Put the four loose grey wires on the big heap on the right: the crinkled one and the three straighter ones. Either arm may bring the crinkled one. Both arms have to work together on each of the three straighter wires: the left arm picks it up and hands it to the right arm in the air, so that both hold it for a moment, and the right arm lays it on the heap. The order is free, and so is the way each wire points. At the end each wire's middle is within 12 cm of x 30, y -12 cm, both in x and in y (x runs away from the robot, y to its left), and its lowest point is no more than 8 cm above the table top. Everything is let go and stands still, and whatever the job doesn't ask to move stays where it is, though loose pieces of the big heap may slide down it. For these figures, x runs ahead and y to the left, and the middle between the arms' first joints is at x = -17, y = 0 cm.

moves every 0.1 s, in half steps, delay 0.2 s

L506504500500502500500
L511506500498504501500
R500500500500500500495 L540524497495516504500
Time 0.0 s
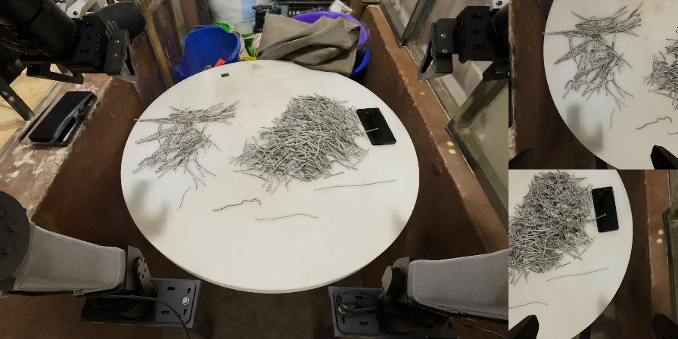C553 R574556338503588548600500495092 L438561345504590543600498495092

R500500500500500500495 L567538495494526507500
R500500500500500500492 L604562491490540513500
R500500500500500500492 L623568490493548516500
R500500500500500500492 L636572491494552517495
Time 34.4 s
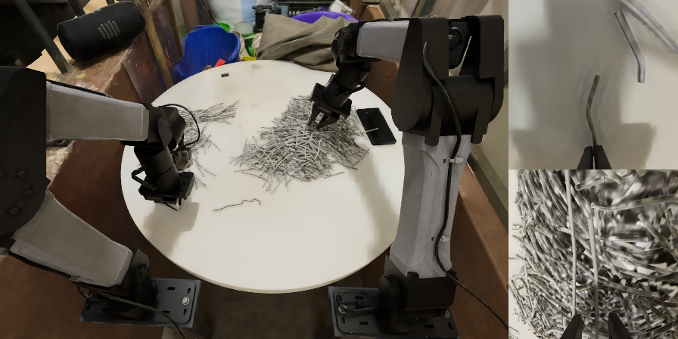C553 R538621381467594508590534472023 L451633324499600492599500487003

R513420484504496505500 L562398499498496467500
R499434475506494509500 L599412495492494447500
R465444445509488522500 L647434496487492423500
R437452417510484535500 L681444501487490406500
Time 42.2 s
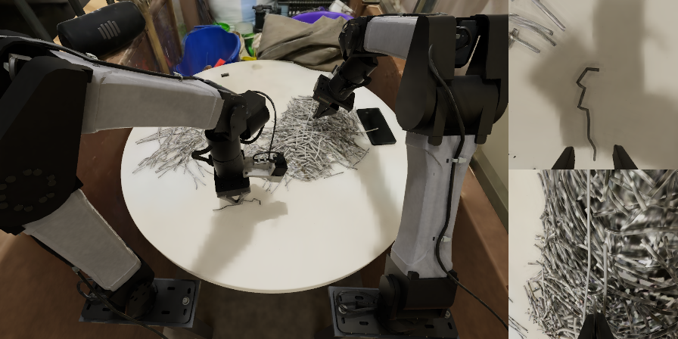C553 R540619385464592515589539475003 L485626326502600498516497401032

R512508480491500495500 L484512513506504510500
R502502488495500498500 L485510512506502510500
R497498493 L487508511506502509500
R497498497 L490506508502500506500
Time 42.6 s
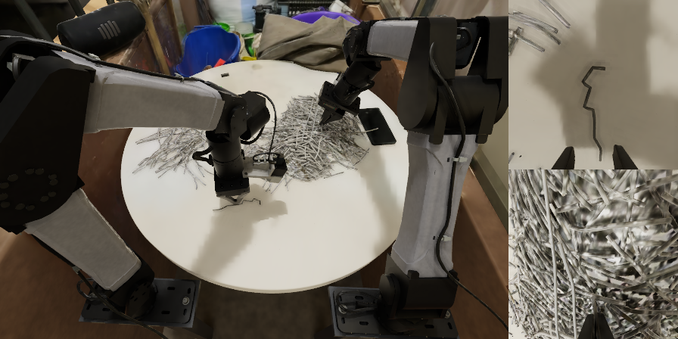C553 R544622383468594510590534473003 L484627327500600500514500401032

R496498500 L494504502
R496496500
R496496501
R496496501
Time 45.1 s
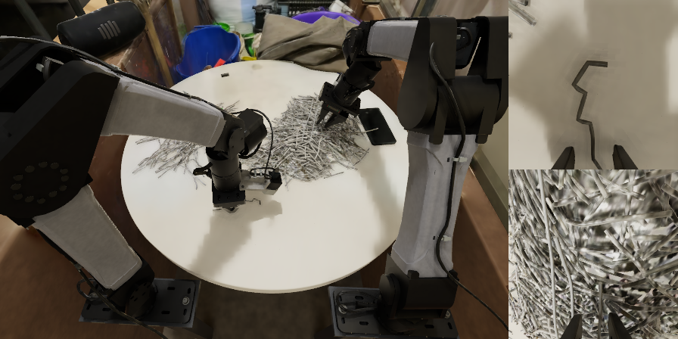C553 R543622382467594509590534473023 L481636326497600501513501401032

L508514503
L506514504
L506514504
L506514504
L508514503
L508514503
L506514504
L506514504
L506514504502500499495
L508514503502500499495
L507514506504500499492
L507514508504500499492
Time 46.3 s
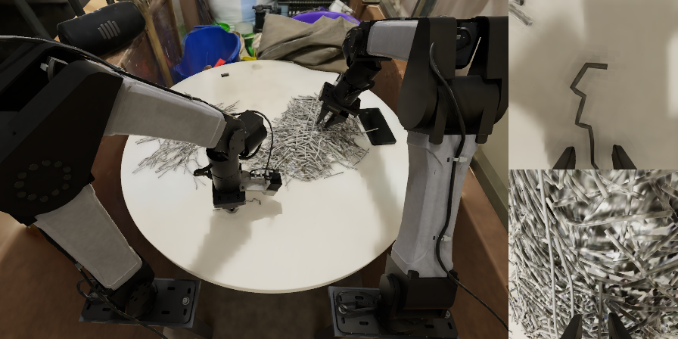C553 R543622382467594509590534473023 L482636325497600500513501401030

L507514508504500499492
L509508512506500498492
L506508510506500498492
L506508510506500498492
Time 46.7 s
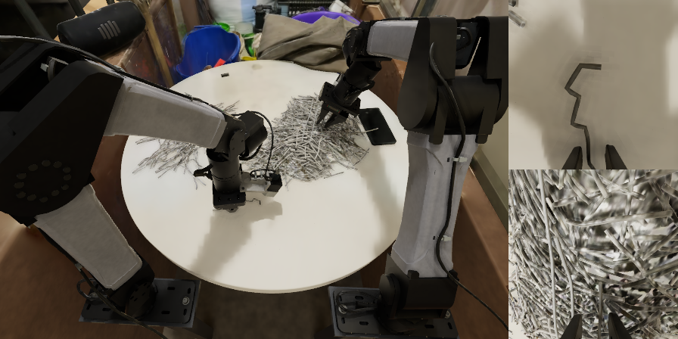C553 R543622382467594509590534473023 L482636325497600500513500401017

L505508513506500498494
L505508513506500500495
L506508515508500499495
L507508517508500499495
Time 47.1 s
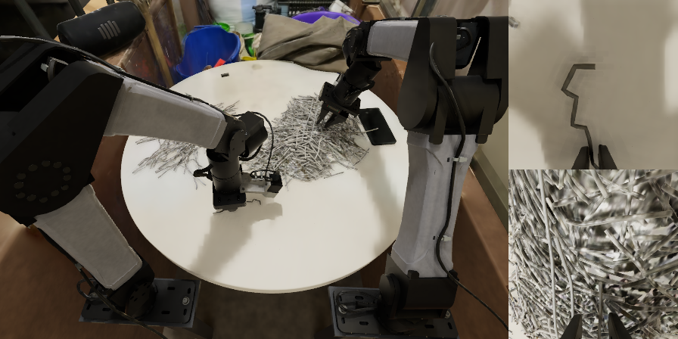C553 R543622382467594509590534473023 L482636324497600498513499401008

L505508517508498499495
L505508517508498499495
L505508517508498499495
R503492501 L505502517508498499506
R506486500 L505498517508498499500
R514458497 L505472517508498499500
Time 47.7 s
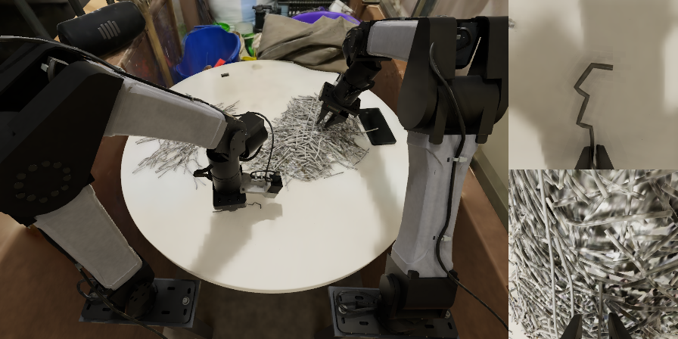C553 R543622382467594509590534473023 L482636324497600498512498401006

R522434491 L505446517508498499500
R527424487 L513412527507494497500
R529424482 L519382531507488495500
R522442479 L534386547501466491500
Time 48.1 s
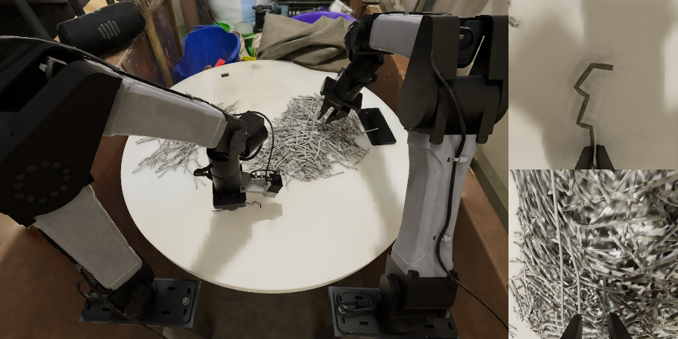C553 R545616384467594511590535472023 L483633325497600499513500401006

R511456479 L540406551491448488500
R505466481 L551438568481424486500
R503468486 L566468575471408481500
R504468490 L577484579467398476500
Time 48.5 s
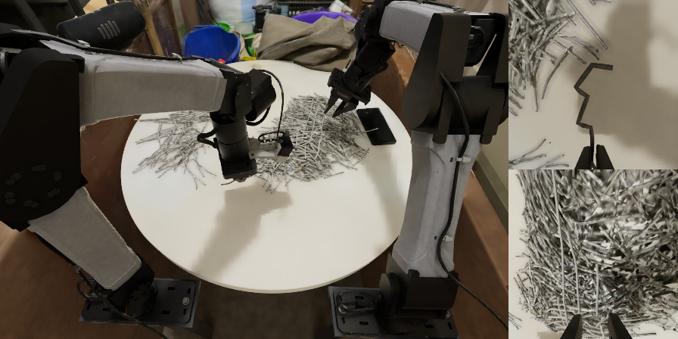C553 R547613382467594509590534471023 L489618335503600505526504404006

R503468492 L584482583467394472500
R504470494 L588476588470390469500
R504476499 L592474592470388469500
R503488501 L593476594470388467500
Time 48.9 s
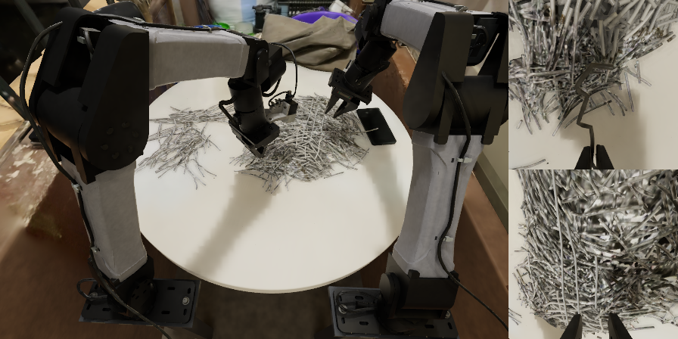C553 R547610381467594508590534472023 L503616352515599498571488430006

L594478596468388468500
R500506500 L587488588469394469500
R499508498 L581498584471400471500
R500508500 L559516563475422475500
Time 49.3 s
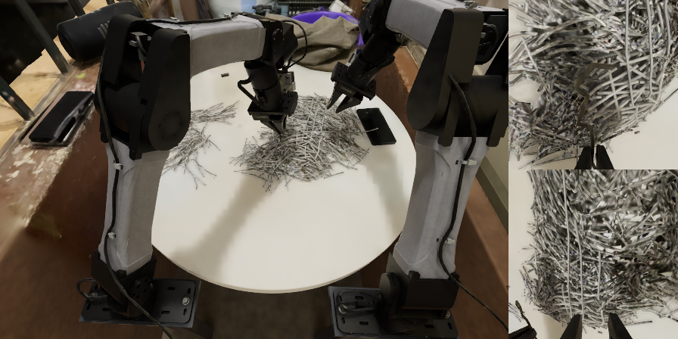C553 R548608381467594510590534473023 L519614369530595500593471476006

R500508500 L547528548481440480500
R500508500 L533530534490462485500
R500508500 L527526530497476486500
R500508500 L523516525501486487500
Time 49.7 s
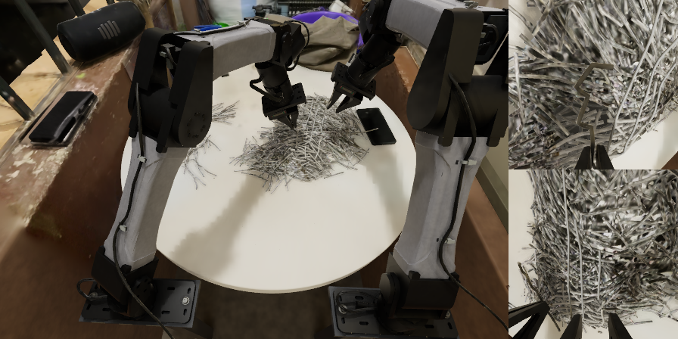C553 R548608381467594510590534473023 L524619375534594500593466511006

R500506500 L520512518502492488500
R500506500 L515512511500496489500
R500506500 L514506509499498492500
R500506500 L513504510499498492500
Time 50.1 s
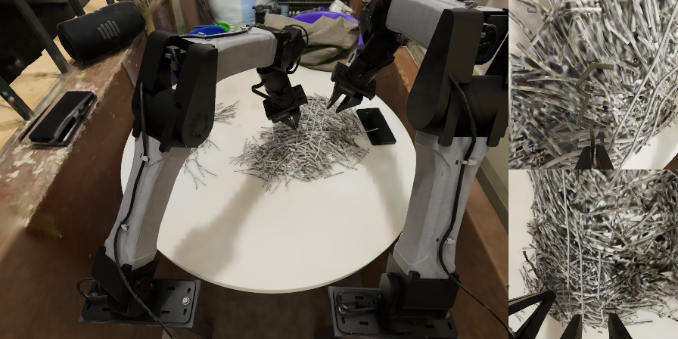C553 R548608381467594510590534473023 L526621377536593503592464515006

R500506500 L513502510499498492500
R500506500 L513502510499498492500
R500506500 L513502510502500493500
R500506500 L508498510
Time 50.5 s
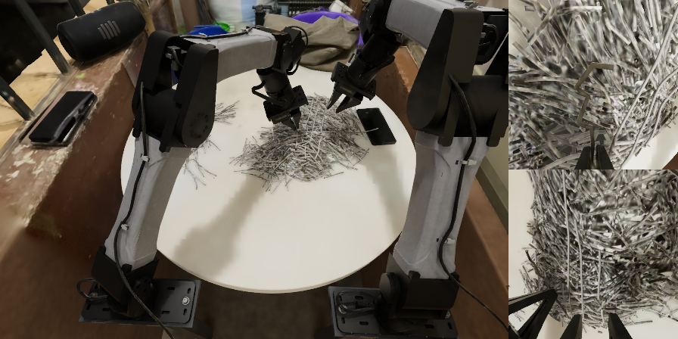C553 R548608381467594510590534473023 L526621376537593502592463516006

R500506500 L506494510
R500506500 L503494507
R500506500 L500494506
R500506500 L500496504
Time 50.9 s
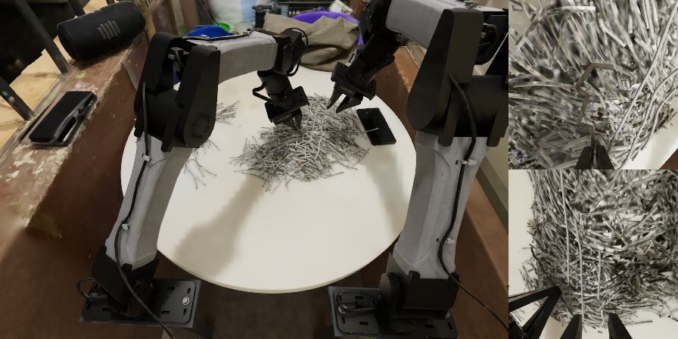C553 R548608381467594510590534473023 L527622377539592502591461516006

R500506500 L501496502
R500506500
R500506500
R500506500
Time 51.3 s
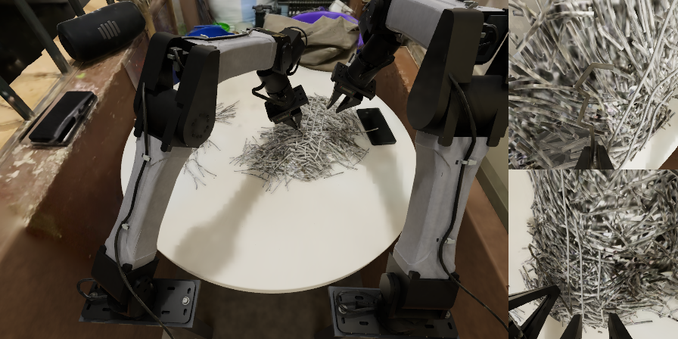C553 R548608381467594510590534473023 L527621378540592503591461516006

R500506500
R500506500
R500504500
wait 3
L500498500500500500527
L500498500500500500527
L500500500500500500516
hold
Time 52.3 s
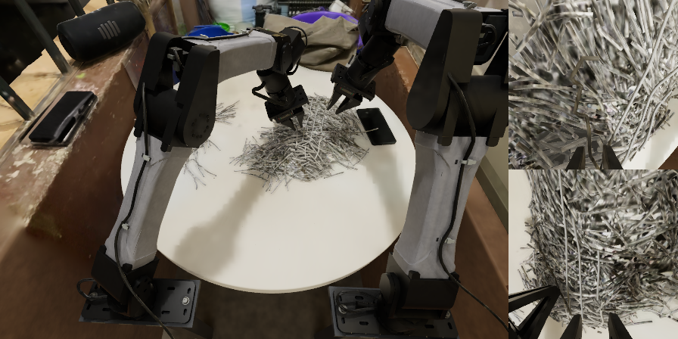C553 R548609381467594509590534473023 L527621378540592503590460516031

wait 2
L499500498
hold
L493490498
L488480498
L472450489
L456422481
L431386463
L413354444
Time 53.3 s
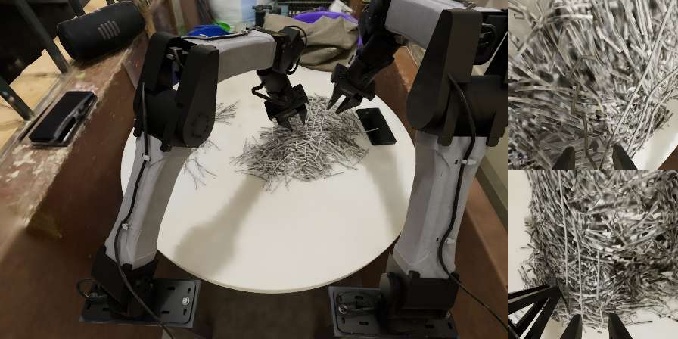C553 R548609381467594509590534473023 L527621378539592503590461517031

L416362434
L425390431
L451444442494506502500
L468484450489506504500
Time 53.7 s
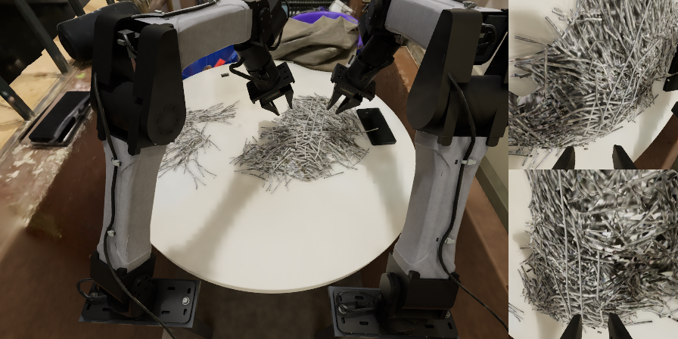C553 R548609381467594509590534473023 L516602375541591507589459517031

L480498461489506504500
L483498468493504503500
L485494474494504502500
L486494475494504502500
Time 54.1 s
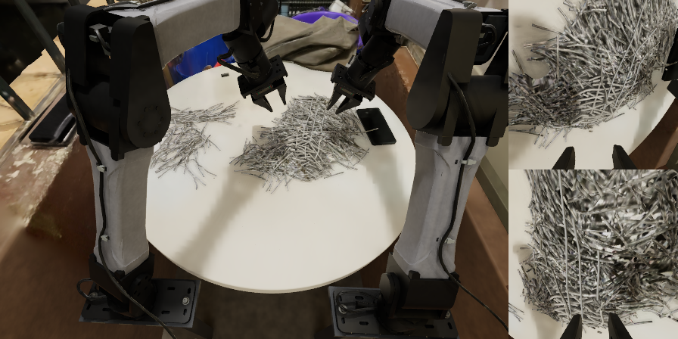C553 R548609381467594509590534473023 L512598371540592505590460517031

L487490477
L489490478
L492488484
L494488491
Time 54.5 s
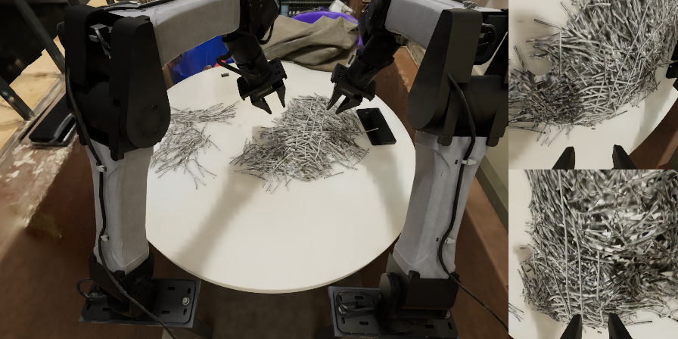C553 R548609381467594509590534473023 L512599369539592503590461517031

L499492498
hold
hold
hold
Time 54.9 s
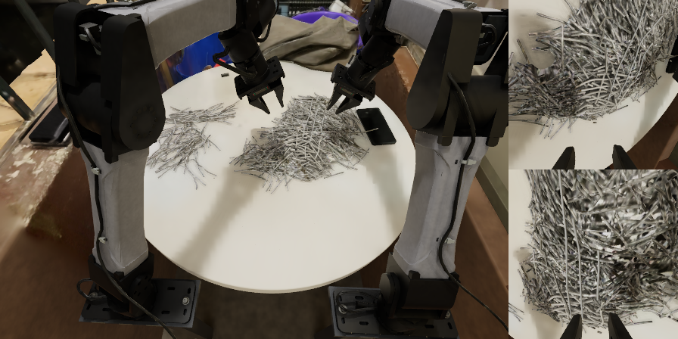C553 R548609381467594509590534473023 L511597368539592503590461516031

hold
hold
hold
hold
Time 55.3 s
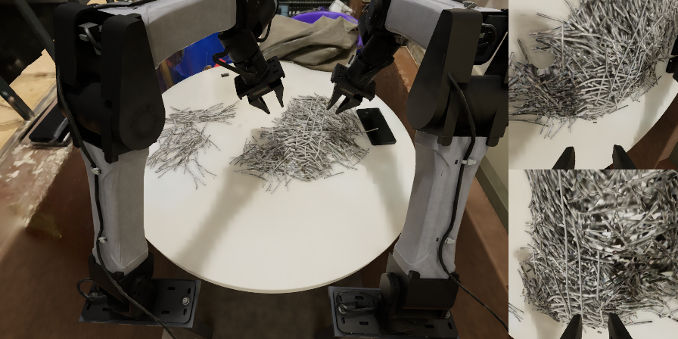C553 R548609381467594509590534473023 L511597368539592503590461516031

hold
hold
hold
hold
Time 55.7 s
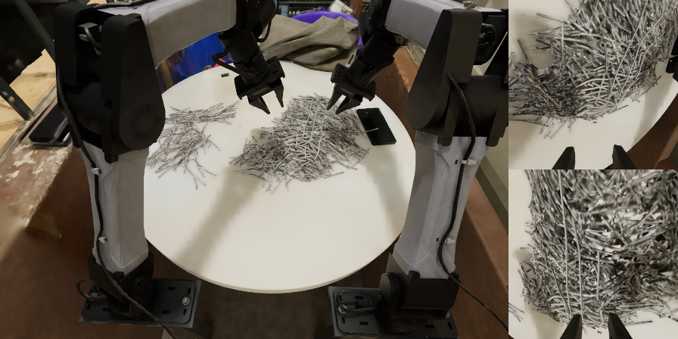C553 R548609381467594509590534473023 L511597368539592503590461516031

hold
hold
hold
hold
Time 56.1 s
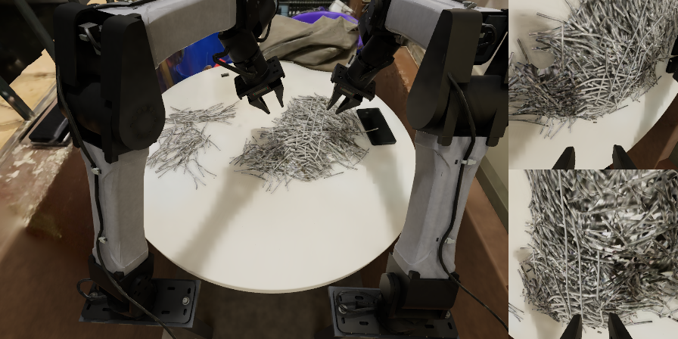C553 R548609381467594509590534473023 L511597368539592503590461516031

done
